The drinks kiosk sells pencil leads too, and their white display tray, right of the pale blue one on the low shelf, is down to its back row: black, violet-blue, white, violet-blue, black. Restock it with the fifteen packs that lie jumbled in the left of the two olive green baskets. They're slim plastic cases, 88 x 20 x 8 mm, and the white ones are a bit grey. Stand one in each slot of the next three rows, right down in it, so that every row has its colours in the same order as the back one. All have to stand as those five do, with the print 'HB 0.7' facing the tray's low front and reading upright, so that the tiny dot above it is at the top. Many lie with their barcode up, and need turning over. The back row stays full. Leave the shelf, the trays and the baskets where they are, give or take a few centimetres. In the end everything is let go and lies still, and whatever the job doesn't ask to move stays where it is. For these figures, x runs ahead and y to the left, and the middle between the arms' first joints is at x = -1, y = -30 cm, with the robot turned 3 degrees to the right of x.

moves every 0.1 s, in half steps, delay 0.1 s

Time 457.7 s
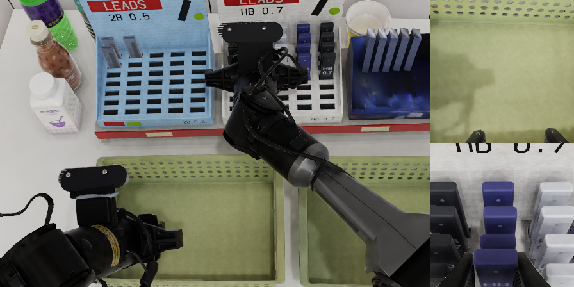C563 R500685376502558581600500497019 L463676305521588543598480495030

hold
hold
R500504500
R500510498
R498512498
R498512500
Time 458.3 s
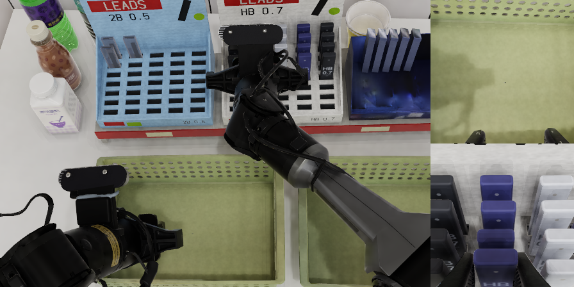C563 R500686376503559581600500497019 L463676305521588543598480495030

R498512500
R498514500
R500514500
R500512500
R500508500
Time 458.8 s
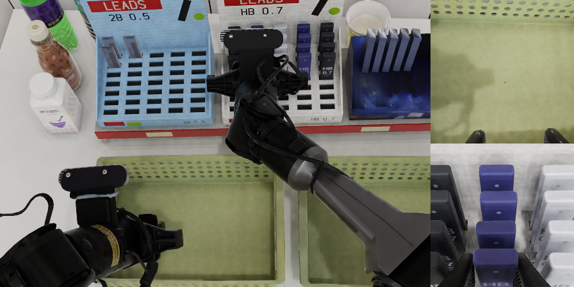C563 R500688376502558581600500497019 L463676305521588543598480495030

R500506500
hold
R500504500
hold
hold
R500502500500500498514
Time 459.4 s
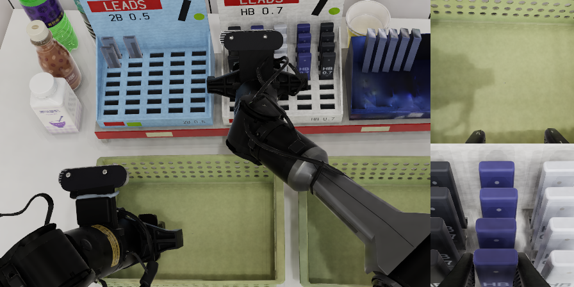C563 R500689376502558581600500497019 L463676305521588543598480495030

R500502500500500498506
hold
hold
hold
hold
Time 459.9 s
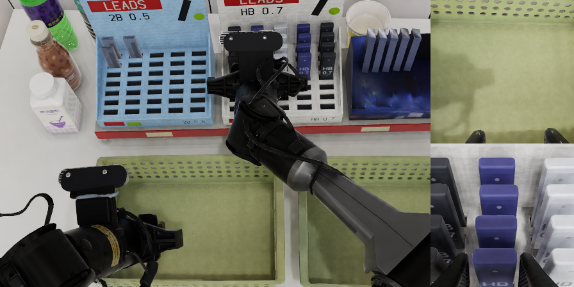C563 R500689376503558581600500497025 L463676305521588543598480495030

hold
R498484484
R497468468
R500444440
R497420414
R503410399
R511410392
R523418391
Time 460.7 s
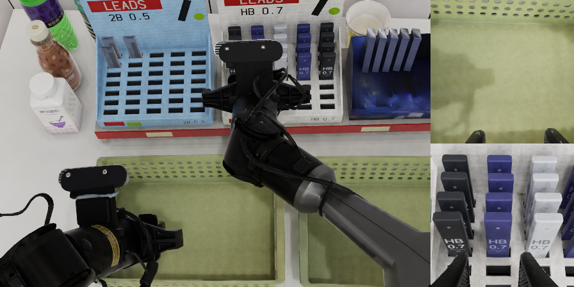C563 R499678363502558581600499498025 L463676305521588543598480495030

R532424388
R526450423
R516474460
R508492485
R505500491
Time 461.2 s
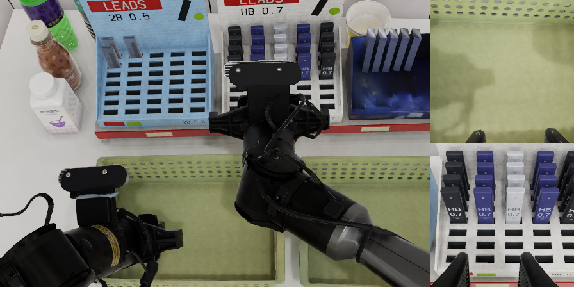C563 R503666348503558582600500497025 L463676305521588543598480495030

R503498494
R503496494
R501496494
R502496496
hold
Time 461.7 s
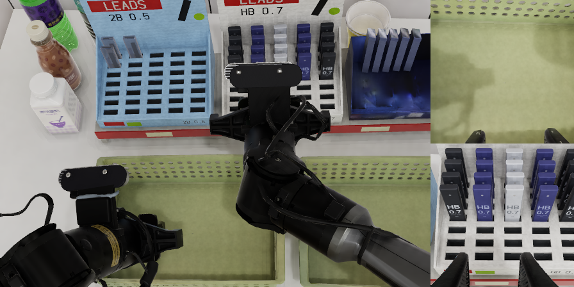C563 R503666347502558581600500497025 L463676305521588543598480495030

hold
hold
hold
hold
hold
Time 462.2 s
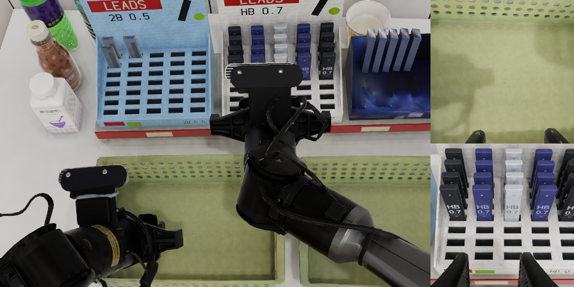C563 R503666347503558581600500497025 L463676305521588543598480495030

hold
hold
hold
hold
hold
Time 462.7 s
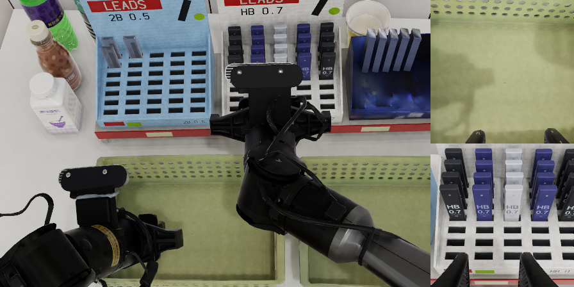C563 R503666347503558581600500497025 L463676305521588543598480495030

hold
hold
hold
hold
hold
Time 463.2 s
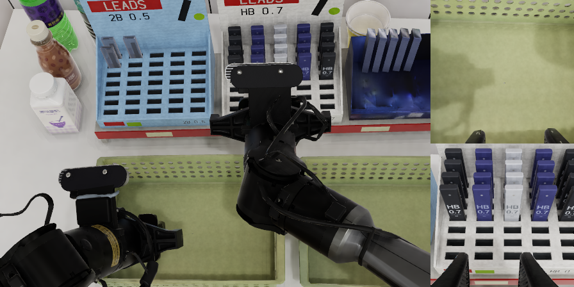C563 R503666347503558581600500497025 L463676305521588543598480495030

done
